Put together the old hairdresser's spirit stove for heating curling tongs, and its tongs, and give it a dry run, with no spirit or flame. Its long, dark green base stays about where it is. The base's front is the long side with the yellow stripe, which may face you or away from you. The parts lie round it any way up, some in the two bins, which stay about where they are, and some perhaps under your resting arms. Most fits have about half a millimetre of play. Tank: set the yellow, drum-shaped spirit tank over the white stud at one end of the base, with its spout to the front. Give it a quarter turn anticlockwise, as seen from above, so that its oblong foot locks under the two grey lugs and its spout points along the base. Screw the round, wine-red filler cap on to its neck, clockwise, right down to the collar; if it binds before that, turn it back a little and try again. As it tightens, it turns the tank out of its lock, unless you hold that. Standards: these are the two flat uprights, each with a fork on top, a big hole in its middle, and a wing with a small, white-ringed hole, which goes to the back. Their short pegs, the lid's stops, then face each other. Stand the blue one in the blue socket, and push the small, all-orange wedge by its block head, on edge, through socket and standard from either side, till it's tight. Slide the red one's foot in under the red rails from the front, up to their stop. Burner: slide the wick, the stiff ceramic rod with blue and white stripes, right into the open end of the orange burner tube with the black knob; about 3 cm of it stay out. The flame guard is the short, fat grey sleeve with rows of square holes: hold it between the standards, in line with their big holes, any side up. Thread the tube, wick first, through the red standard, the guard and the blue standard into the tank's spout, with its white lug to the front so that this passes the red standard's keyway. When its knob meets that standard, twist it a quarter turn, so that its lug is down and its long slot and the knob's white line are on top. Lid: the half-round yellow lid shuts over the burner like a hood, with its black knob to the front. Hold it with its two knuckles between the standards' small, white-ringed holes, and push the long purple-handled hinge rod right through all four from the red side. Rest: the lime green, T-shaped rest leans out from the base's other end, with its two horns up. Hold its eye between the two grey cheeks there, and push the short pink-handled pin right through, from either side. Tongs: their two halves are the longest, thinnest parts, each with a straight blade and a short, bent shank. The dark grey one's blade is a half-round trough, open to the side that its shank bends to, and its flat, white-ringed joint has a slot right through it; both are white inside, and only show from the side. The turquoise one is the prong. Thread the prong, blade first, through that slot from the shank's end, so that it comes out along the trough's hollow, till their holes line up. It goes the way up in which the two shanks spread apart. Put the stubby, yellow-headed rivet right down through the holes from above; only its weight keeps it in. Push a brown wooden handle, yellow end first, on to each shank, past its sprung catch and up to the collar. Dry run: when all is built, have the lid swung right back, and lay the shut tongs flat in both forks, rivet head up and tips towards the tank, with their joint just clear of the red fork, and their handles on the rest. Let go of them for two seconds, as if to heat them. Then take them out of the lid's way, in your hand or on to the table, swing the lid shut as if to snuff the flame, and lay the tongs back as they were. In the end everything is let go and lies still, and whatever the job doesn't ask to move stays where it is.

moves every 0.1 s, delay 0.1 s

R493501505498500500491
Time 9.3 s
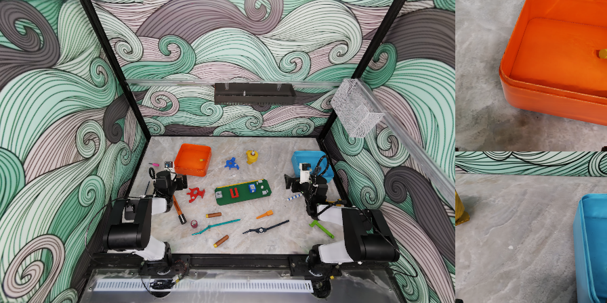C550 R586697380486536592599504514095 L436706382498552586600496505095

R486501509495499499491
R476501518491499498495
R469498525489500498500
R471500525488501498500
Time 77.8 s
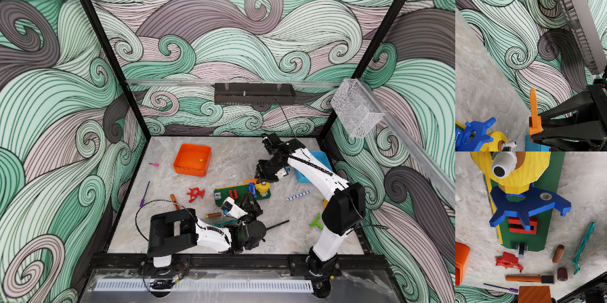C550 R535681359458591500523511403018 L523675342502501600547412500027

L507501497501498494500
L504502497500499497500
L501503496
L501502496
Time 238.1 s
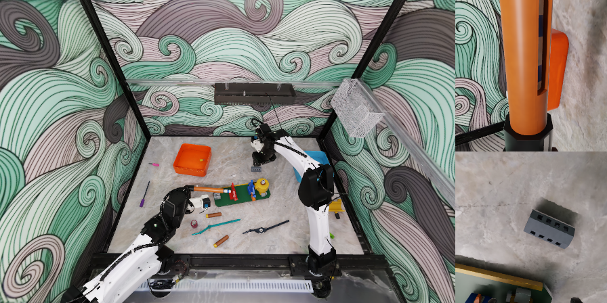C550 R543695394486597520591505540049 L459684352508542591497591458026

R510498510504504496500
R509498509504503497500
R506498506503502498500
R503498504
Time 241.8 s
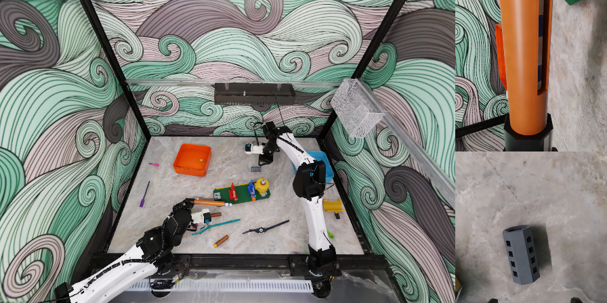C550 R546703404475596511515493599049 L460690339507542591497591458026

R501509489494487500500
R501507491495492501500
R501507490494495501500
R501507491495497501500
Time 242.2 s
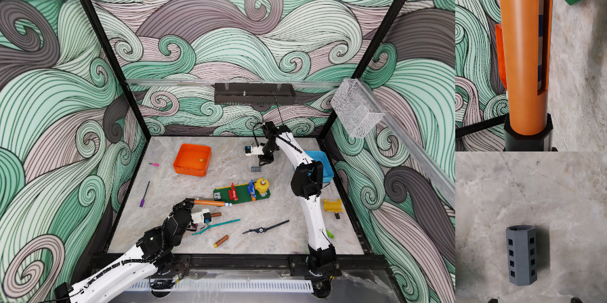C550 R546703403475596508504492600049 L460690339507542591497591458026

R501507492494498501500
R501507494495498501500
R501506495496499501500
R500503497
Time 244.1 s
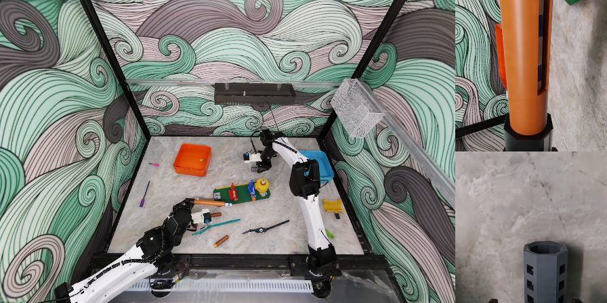C550 R545716400475597500501500600049 L460690339507542591497591458026

R497515505502502498500
R498517502501502497500
R498515501501501497500
R498514500501501497500
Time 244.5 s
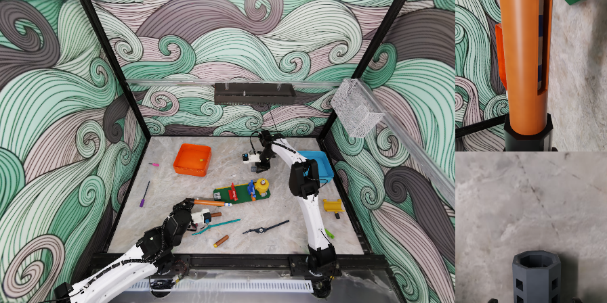C550 R544718401474597502502498600049 L460690339507542591497591458026

R498507501501500499500
R498501502501500500500
R498500502
R498500502
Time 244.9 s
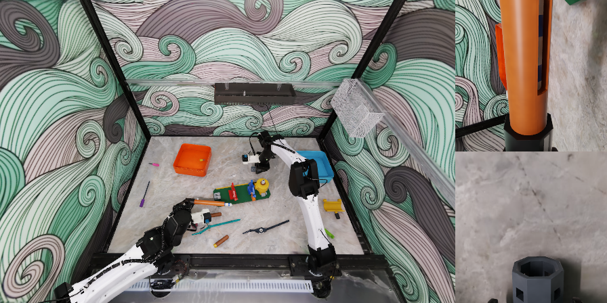C550 R544719401474597502502498600049 L460690339507542591497591458026

R499501502
R499501501
R498501501
R498501501
R499501501
R499501501
R499501501
R499501501
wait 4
R500501500500500500460
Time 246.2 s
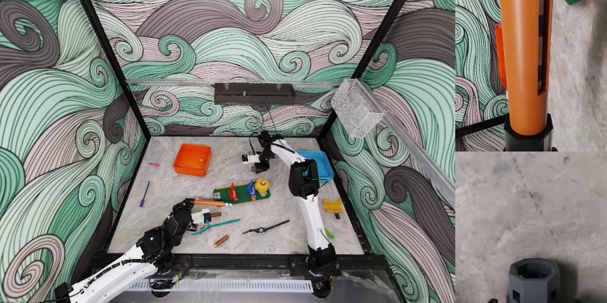C550 R543719402474597503501497600049 L460690339507542591497591458026

R501501500500500500460
R501501500500500500469
R501501499500500500472
R501501499499500500472
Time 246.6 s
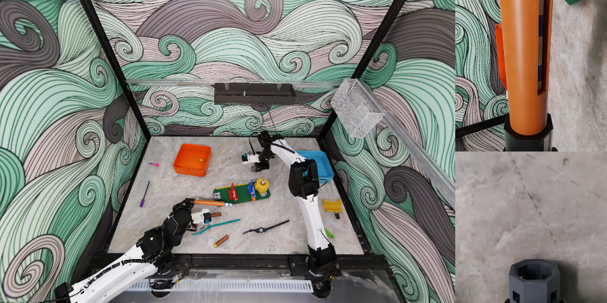C550 R543719402474597503501497600029 L460690339507542591497591458026

R501501499499500500472
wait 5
R501497499 L498503503498498500490
R501493499 L496507506495496500490
R499480495 L493516512490492499490
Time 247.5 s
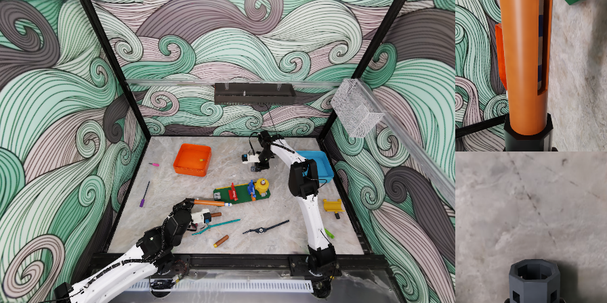C550 R543719402474597503501497600029 L460691340507542590497591458026

R497467493 L491523517486489497490
R493455489499498501490 L493521520485489495490
R490447485 L497514521487490492490
R488449481499497501490 L502505521491491490490
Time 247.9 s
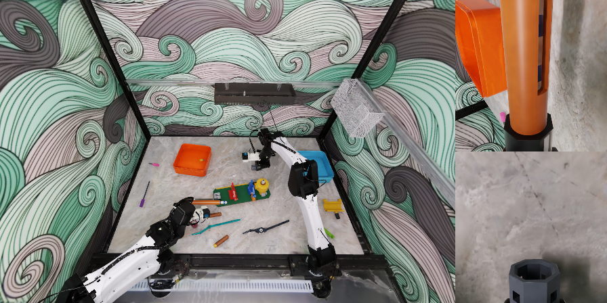C550 R543713401475597501501499600029 L454702343493558581498581442026

R486453472498496501490 L504503520493492490490
R484449469499496502490 L505505519494492492490
R484447468501496503490 L504507517493492493490
R481443466504496505490 L507503515495494494490
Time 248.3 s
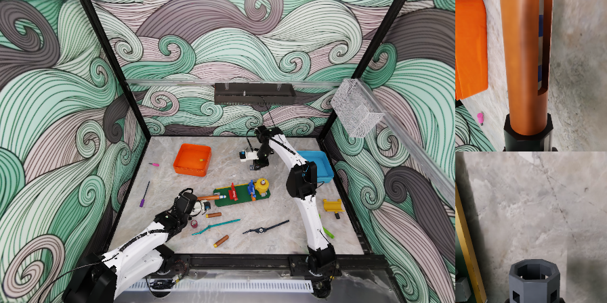C550 R539706395476597496497504600029 L454707348488568573507573432026

R480444464505496506490 L510499512498495494490
R479449464506495506490 L513496511500496495490
R476459465504495506490 L512496508500497496490
R475467464502495505490 L511496506500498497490
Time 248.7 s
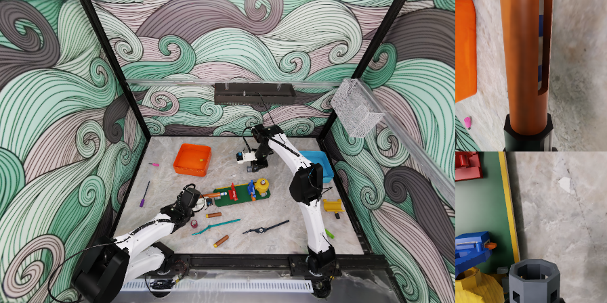C550 R533694384474597495491503600029 L455709351487572569512570429026

R476473466500496504490 L508494505501498498490
R478482466497496502490 L505494505501498498490
R481487467494497501490 L503495504
R485491468493497500490 L502495504
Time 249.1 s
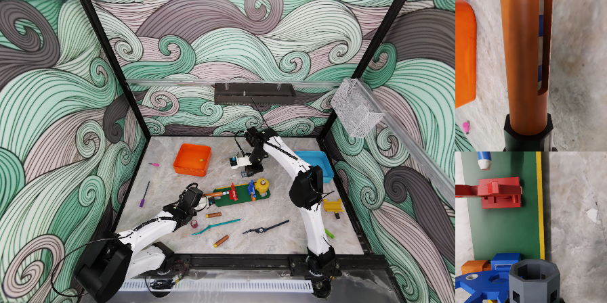C550 R526692374474596491485506599029 L457709351488572568513569429026

R491492475494498500490 L502495503
R494497481495499500490 L502495503
R496501486495500500490 L501496503
R496504487496500500490 L500498501
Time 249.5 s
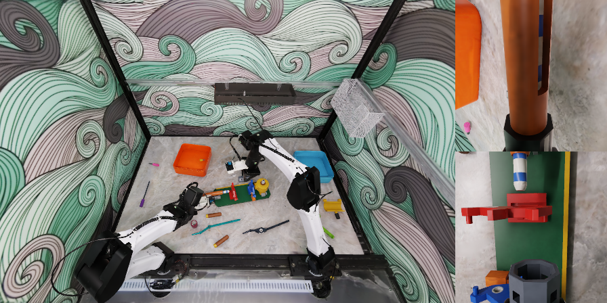C550 R522692368476596485482511598029 L458708352489572569515570430026

R496506487496500500490
R495507488496500500490 L498501498
R494504492 L498501498
R494503495499500502490 L499501498
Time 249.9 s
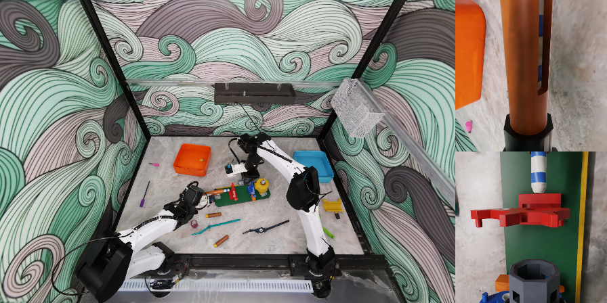C550 R522695365478596481482516597029 L458707353488571569515570430026

R495505496
R496504497
R496502497
R496500497
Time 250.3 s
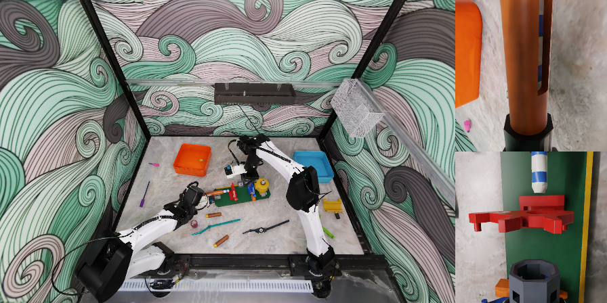C550 R522697364479596480482517597029 L458708352488572568515570430026

R495497498
R495496498
R496496497
R496496497
R496496497
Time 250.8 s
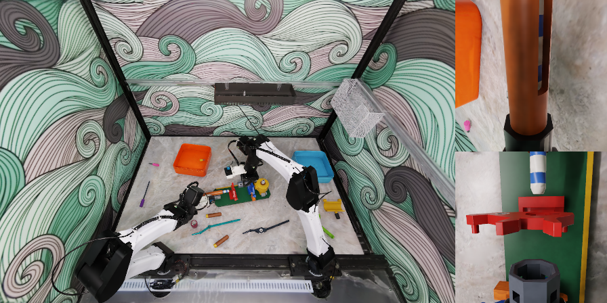C550 R522697364478595479482517597029 L458708352488572568515569430026

R498495498
R499495499
R500495500
R500494500
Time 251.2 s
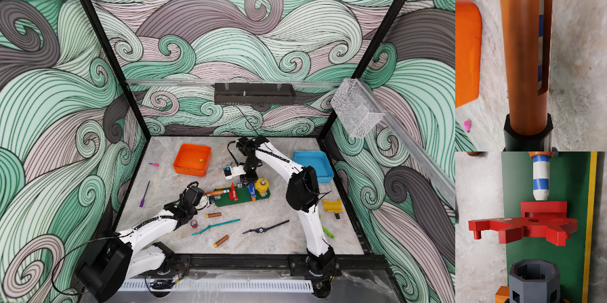C550 R521698364478595478482518597029 L458708352488572568515569430026

R500493500
R500494501
R500494501
R500496501
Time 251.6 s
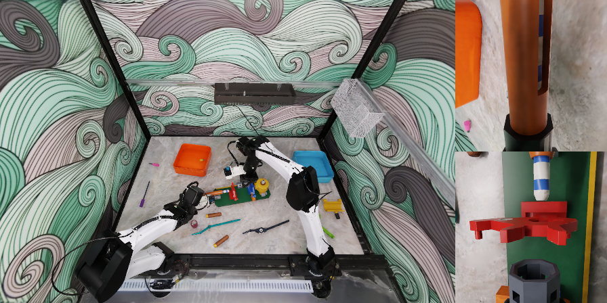C550 R521697364477595479482517597029 L458708352488572568515570430026

R500498500
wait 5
R500497500
R500493501501500500490
R500498501
R500503500
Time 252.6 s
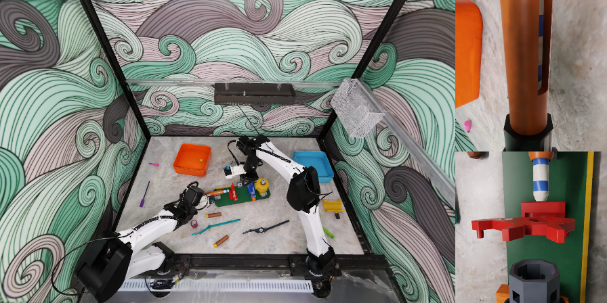C550 R521696364477595480482516597029 L458708352488572569515570430026

R501513500
R500521500
R500521501
R498519503
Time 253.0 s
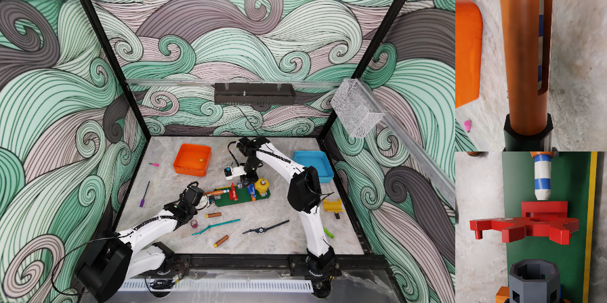C550 R521699363477595480482516597029 L458708352488572569515570430026

R498516504
R498516503
R499514502
R499513501
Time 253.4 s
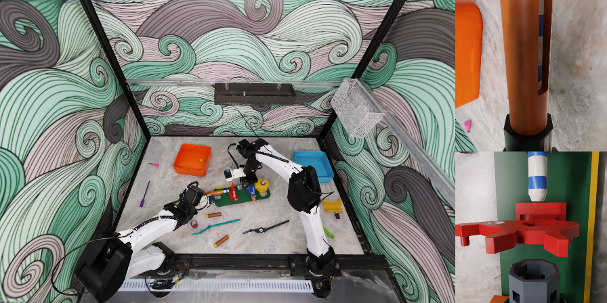C550 R521702364476595480482516597029 L458708352488572569515570430026

R499512501
R500514500
R501515499498500499490
R501514499
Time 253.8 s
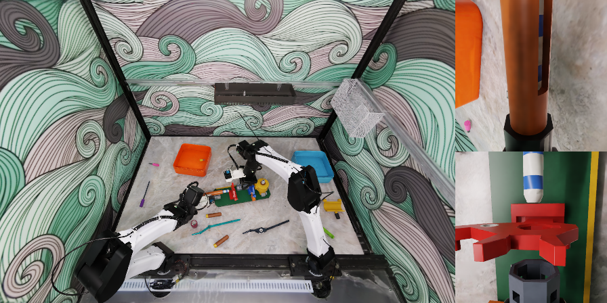C550 R521704364476595481482515597029 L458708352488572569515570430026

R500511499
R501510499
R501510499
R501511498
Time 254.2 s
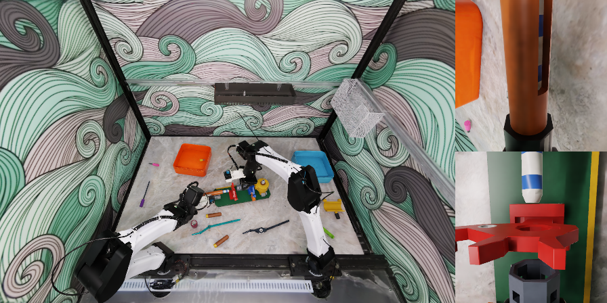C550 R520705364476595481482515597029 L458708352488572569515570430026

R501511498
R501510499
R500508499
R500507500
R500507500
R501507499
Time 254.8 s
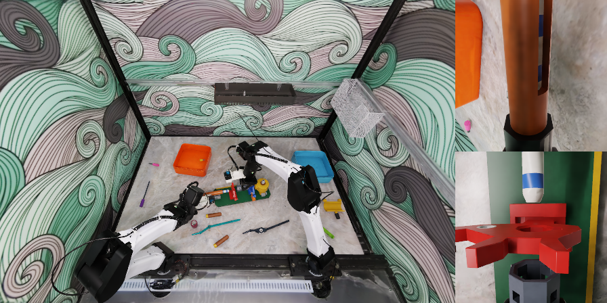C550 R521706364476595480482515597029 L458708352488572569515570430026

R501505500
hold
hold
hold
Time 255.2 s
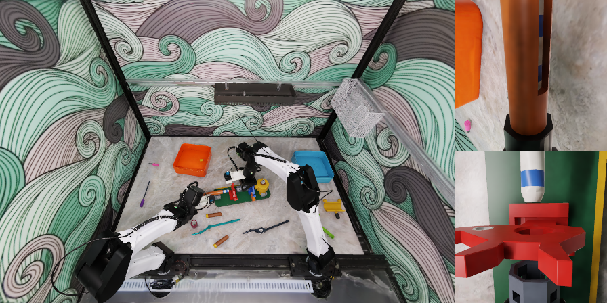C550 R521707364477595479482517597029 L458708352488572569515570430026

hold
hold
R500500500
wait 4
L503500501
L506501501
L505501501
L505502501
L505503501499498501490
L505503501
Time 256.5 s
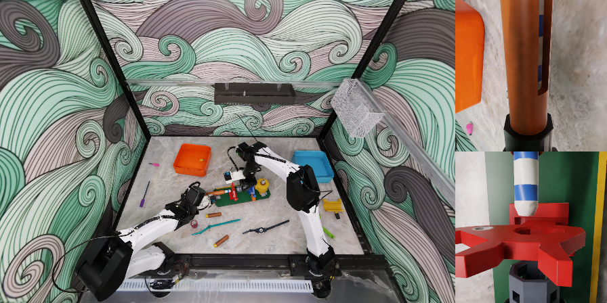C550 R521707364477595479482517597029 L460707352489571569514570430026

L502503501
L498503500
L497504499
L497504499
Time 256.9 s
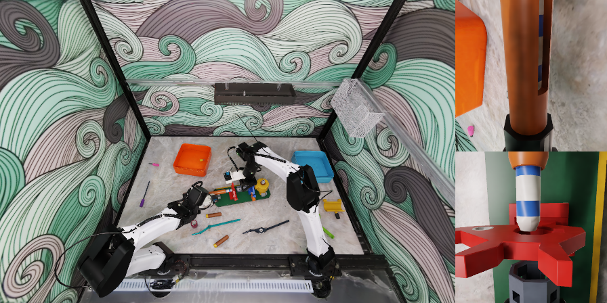C550 R521707364477595479482517597029 L462707353489571569514570430026

L497504499
L498504499
L498502499
L498501499
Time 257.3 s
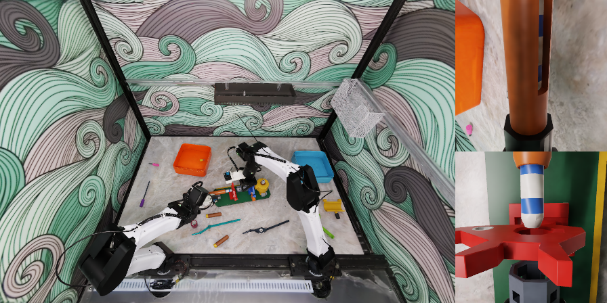C550 R521707364477595479482517597029 L461708353488572569514570430026

hold
hold
L500500500
L502500500
L504500500
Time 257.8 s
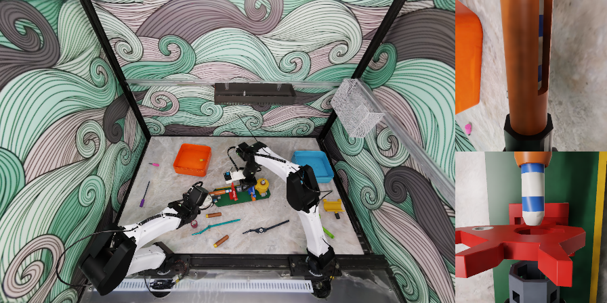C550 R521707364477595479482517597029 L461708353487572568515570430026

L505500501
L508501500
L509501501
L507501500
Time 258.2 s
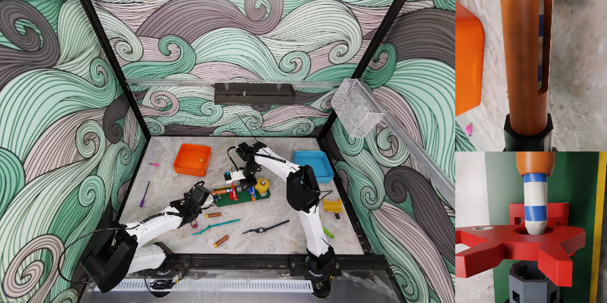C550 R521707364477595479482517597029 L463707353487572568515570430026

L506501501
L507500501
L507500501
L508500500
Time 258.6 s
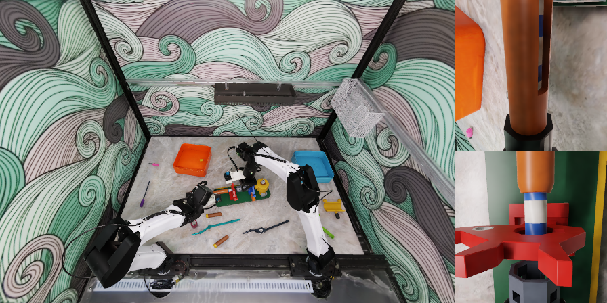C550 R521707364477595479482517597029 L465707354487572568515570430026

L507501500
L507502500
L506502500
L505501500
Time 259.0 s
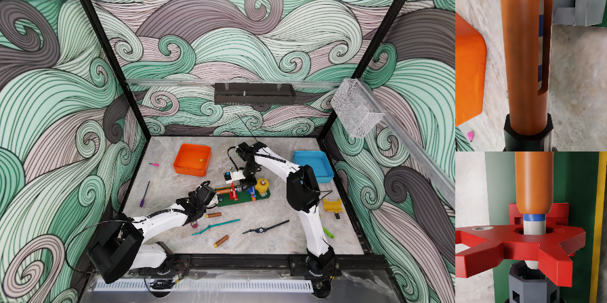C550 R521707364477595479482517597029 L467707354488572568515570430026

L503501500
hold
hold
hold
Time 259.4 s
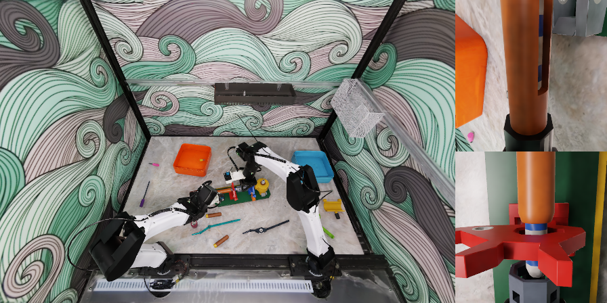C550 R521707364477595479482517597029 L468707354487572568515570430026

hold
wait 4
L503500500499500500506
L506500500
L507500501
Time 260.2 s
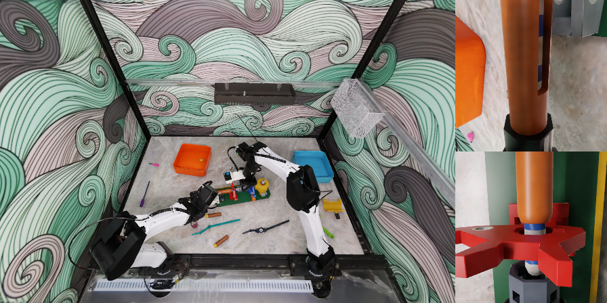C550 R521707364477595479482517597029 L469708354487572568514569429026

L508499502
L507500502
L506500501
L506500500
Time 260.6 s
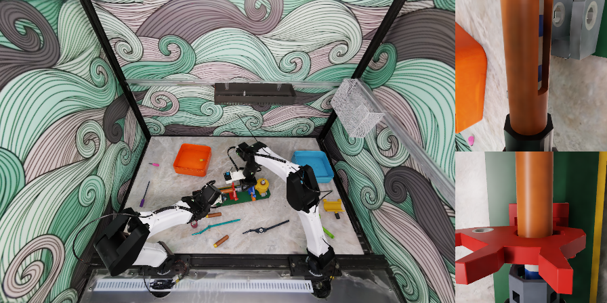C550 R521707364477595479482517597029 L472707355487572568514569429026

L506500501
L506500501
L507500501
L507500501
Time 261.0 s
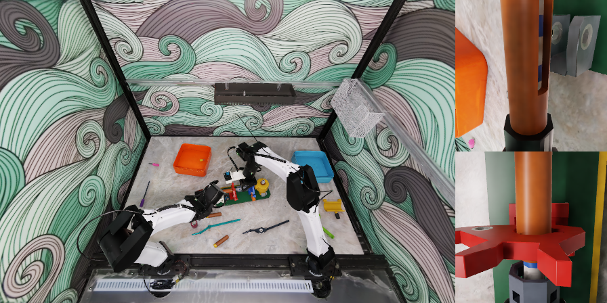C550 R521707364477595479482517597029 L474708355488572568514569429026

L506500501
L506500501
L506500501
L505500501
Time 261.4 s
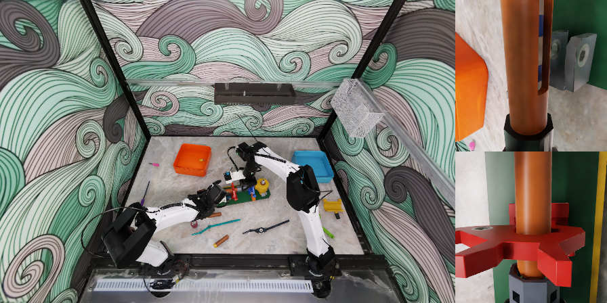C550 R521707364477595479482517597029 L477707356488572568515569429026

L506501501
L506501501
L506501501
L505500501
